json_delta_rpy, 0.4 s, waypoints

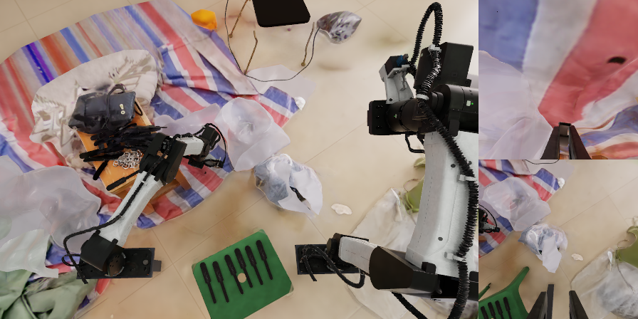R 276 -352 309, 47 0 -88, 2 -100 1, 20. L 451 146 -315, 21 26 -94, -94 33 -12, 9. Camera -33 -48 837, 38 0 -92, -2 -100 -1

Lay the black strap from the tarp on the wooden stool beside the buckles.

{"right": {"position": {"x": 0.2, "y": 0.0, "z": 0.0}, "grip": 0.21}, "left": {"position": {"x": -42.7, "y": -64.1, "z": 117.9}, "rotation": {"roll": -10.5, "pitch": 5.8, "yaw": 9.6}, "grip": 0.00}}
